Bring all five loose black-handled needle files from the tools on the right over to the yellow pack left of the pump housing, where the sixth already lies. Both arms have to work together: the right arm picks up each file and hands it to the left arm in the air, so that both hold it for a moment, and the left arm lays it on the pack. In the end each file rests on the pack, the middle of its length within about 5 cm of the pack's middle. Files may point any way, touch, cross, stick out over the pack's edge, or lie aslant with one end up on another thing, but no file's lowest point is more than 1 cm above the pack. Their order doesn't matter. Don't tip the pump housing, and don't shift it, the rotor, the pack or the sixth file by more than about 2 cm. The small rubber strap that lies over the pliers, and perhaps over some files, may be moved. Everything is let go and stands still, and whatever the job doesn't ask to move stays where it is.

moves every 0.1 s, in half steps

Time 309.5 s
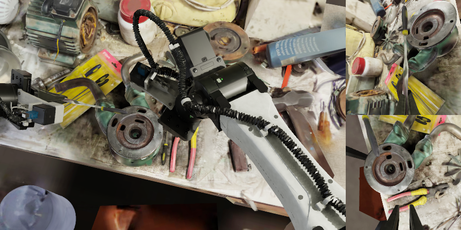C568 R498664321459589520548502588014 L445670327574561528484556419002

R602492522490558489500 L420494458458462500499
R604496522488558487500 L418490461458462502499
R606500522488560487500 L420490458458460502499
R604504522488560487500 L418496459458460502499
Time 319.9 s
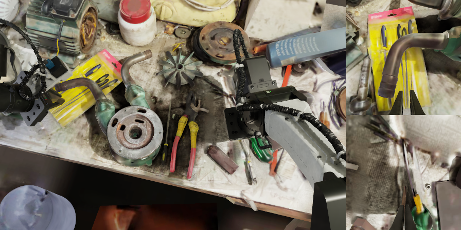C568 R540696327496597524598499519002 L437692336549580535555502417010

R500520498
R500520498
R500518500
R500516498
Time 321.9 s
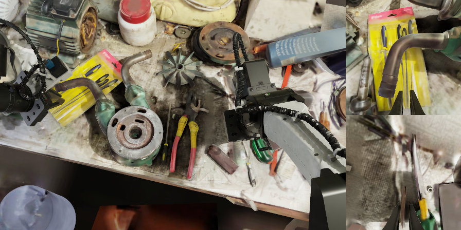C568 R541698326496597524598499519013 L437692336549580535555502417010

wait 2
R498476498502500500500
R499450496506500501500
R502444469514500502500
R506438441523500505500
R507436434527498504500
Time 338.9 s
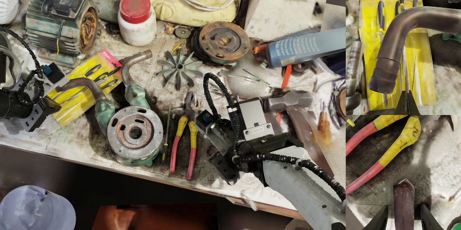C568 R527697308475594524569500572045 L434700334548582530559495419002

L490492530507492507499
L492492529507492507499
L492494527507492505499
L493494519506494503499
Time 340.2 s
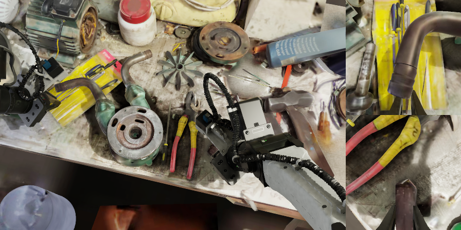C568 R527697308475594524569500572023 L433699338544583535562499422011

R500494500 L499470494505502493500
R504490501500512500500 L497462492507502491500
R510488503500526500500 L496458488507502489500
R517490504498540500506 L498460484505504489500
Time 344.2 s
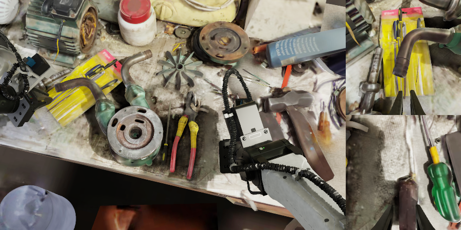C568 R535693309499593538600498508031 L431690336551577539561499421010

R448436475528512500500
R446454485533516502500
R443468496536520501500
R441472500539520503500
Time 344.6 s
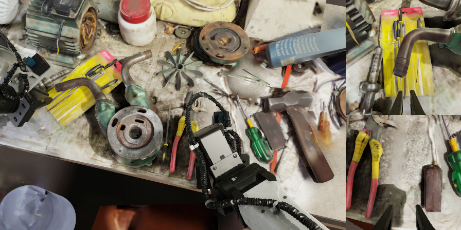C568 R524690303502588548600494506031 L431690336551577539561499421010

R430468502543520504500
R430468507545524506500
R436474507543524506500
R438484504533522504500
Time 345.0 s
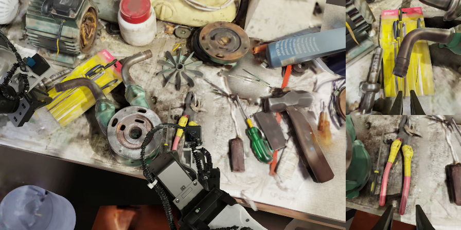C568 R511688300503578563600495501031 L431690336551577539561499421010

R442486504527520502500
R443480508523518503500
R444476516519514506500
R454480518515514506500
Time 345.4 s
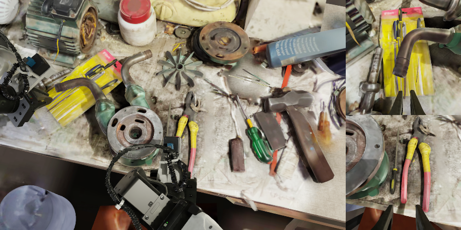C568 R501689299506573569600495496031 L431690336551577539561499421010

R468490516508512503500
R480492513506508501500
R490496514504506499500
R496498515504506497500
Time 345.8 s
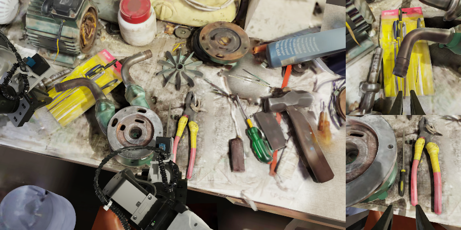C568 R497691299507572569600497494031 L431690336551577539561499421010

R496500519504504497500
R497500521504504499500
R495496523506504501500
R493496523506504501500
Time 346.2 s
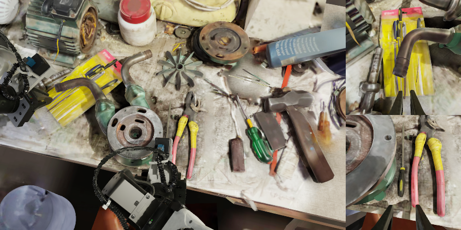C568 R497694299508572569600495494031 L431690336551577539561499421010

R491490521506502503500
R493486521506502503500
R493480521506502503500
R494482519506502501500
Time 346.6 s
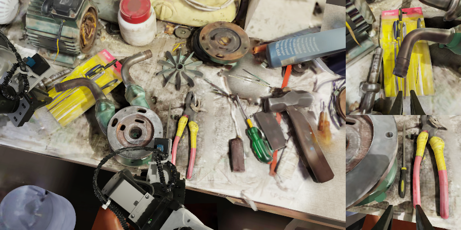C568 R497694300508572569600495494031 L431690336551577539561499421010

R494482519506502501500
R494482519506502501500
R496484517
R502490512
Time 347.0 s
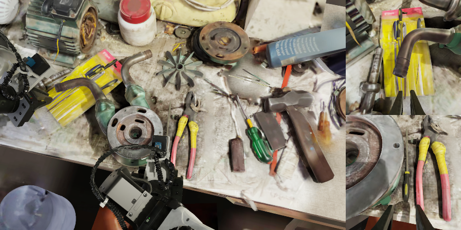C568 R495693301507571570600497493031 L431690336551577539561499421010

R505496507
R505498505
R502500502
hold
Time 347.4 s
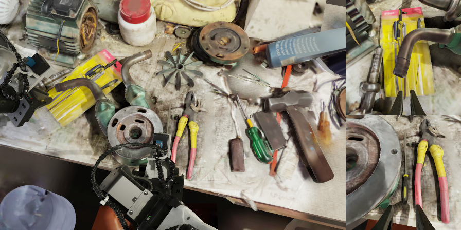C568 R496692302508570571600497492031 L431690336551577539561499421010

hold
hold
R501504504500500500486
R501506510500500500486
R502506514500500500493
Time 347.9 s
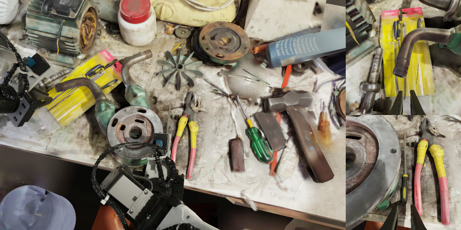C568 R496693303509570571600496492018 L431690336551577539561499421010

R500506516
R498504516
R496506515
R496508513
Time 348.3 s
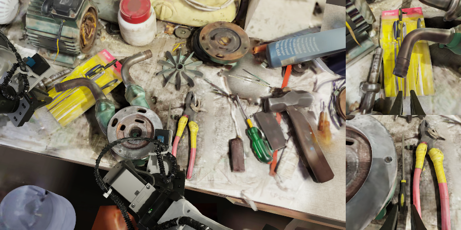C568 R497694305510570571600495492018 L431690336551577539561499421010

R495512511
R493514507
R493516505
R492514503
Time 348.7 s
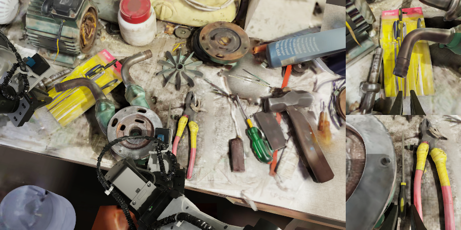C568 R497696306510570571600495492018 L431690336551577539561499421010

R494512501
R494510499
R496512499
R495516497
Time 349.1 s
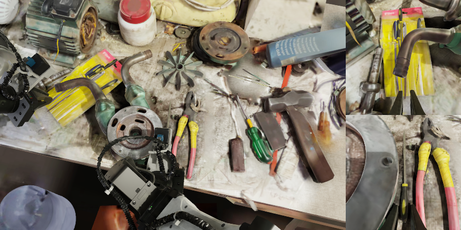C568 R497697307509569572600495492018 L431690336551577539561499421010

R497516496
R499516494
R499516494
R500500500500500500500
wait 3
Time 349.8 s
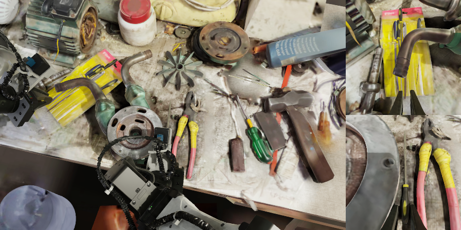C568 R496697307509569572600496492018 L431690336551577539561499421010

R500500500500500500482 L496478499500500500517
R500500500500500500482 L493456495500500500517
R499496496 L491436491504506499509
R499490494 L490430483506514499500
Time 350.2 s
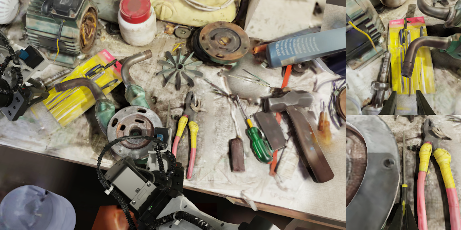C568 R496697307509569572600496492005 L430682338550575543562505421027

R502472484 L492440473506524501500
R502454473 L501450466506532499500
R514428468 L511460462506536497500
R524402468 L517466463505536495500
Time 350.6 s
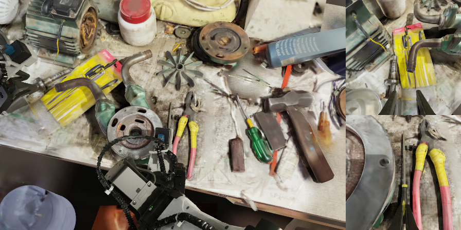C568 R498693306510569571599494492005 L427674338552573544553513416027

R528384468 L519468465507534495500
R524412468 L518476471503528494500
R523422473498496498496 L522470469507530495500
R519422479497490496496 L526462468511534494500
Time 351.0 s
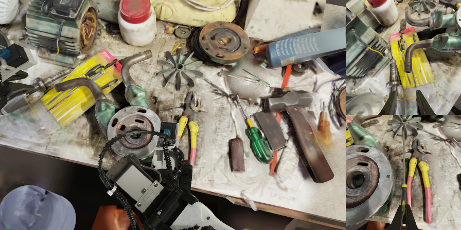C568 R500681304509568573600496492005 L427670336556572542542519411027

R512428484498488498496 L524468470509530495500
R500428488498474502496 L532466467511532494500
R497438490498462502496 L538468465513536494500
R497446490496450503496 L551472459515542494500
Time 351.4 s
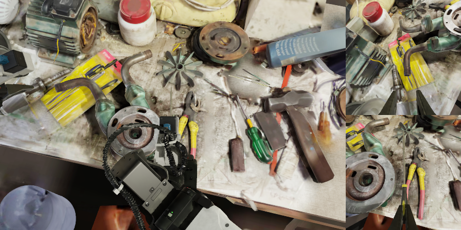C568 R501673304502568573600494502005 L429665334560569541531528409027

R494452489496444503496 L559474458517544494500
R485456492497440505496 L567484459517546494500
R475458493499438506496 L571494456517546494500
R469458494499436508496 L569506456517546494500
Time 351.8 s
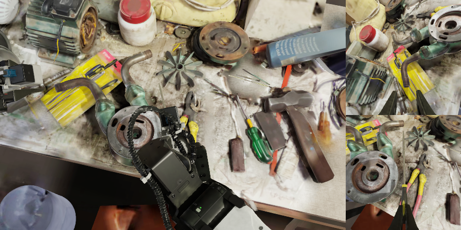C568 R502668306487570570596493526005 L437662331566565537512539409027

R465458495499434510496 L569514456518544496500
R459460497500432512496 L567518459520544495500
R453456498502432512496 L566516463522544495500
R446454501504432514496 L564516465524544495500
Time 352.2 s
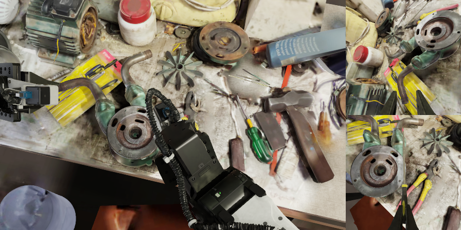C568 R501668308471573561587493550005 L445664327572563530494549413027

R438450506506432517496 L562516467524544495500
R439456508504432516496 L562520469522544495500
R441472508502432514496 L563522471522542495500
R444480502500434512496 L559528476516536496500
